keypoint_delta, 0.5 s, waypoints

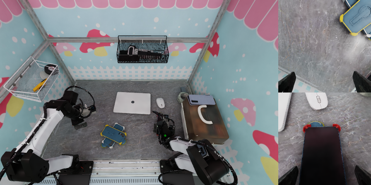R 186 866 381, 12 66 74, 99 -3 -14, 99. L -350 719 361, 9 97 23, 42 17 -89, 100. Camera 896, 0 78 63, 100 -1 0

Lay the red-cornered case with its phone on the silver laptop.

R499517505486493503496499508 L500500500502501496498499504
